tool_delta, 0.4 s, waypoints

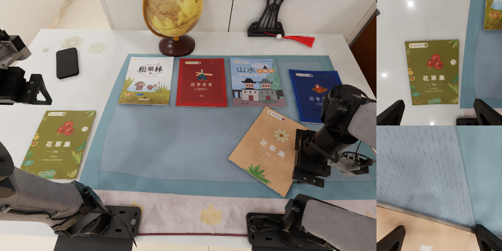R 287 530 193, 3 100 2, -32 3 -95, 92. L -387 369 298, 3 97 24, 100 -1 -5, 92. Camera 545, -2 86 51, 100 2 0

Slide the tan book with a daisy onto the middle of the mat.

R496510499496498498501 L501500500501500499501
